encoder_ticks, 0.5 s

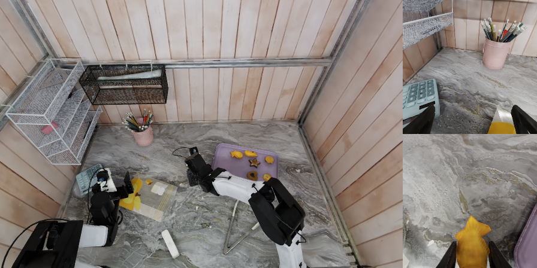R joints 41 117 77 -11 13 18, 411 3 62, 61 23 -76, 31 -95 -4, 38. L joints 0 89 13 65 -9 -5, 370 328 115, 97 15 -19, 16 -99 5, 93. Camera -61 -26 894, 64 0 -77, -2 -100 -2
2516,3374,2921,1923,2200,2258,38,2044,3062,2198,2790,1948,1994,93

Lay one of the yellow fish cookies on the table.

2524,3432,2946,1904,2193,2253,34,2044,3062,2198,2790,1948,1994,93
